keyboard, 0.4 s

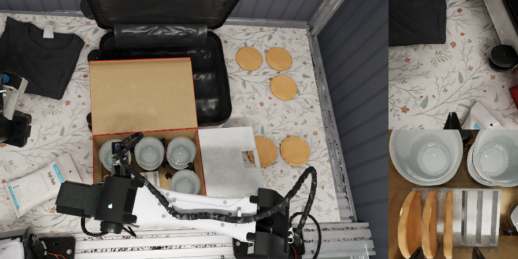R -74 739 128, -4 94 35, 99 -1 13, 45. L -311 704 278, 13 83 55, 98 -1 -22, 0. Camera 886, 11 93 36, 99 -12 0

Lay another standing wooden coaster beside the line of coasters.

R> a2 f2 x21
